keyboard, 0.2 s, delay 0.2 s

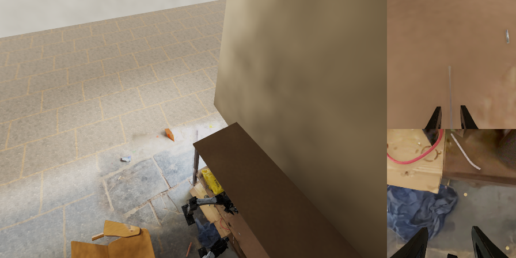R 277 2109 166, 38 87 31, 63 0 -78, 54. L 389 1900 404, 60 63 -49, -63 0 -78, 25. Camera 2218, 0 80 60, 100 0 0

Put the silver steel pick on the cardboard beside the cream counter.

R> x1 L> x18
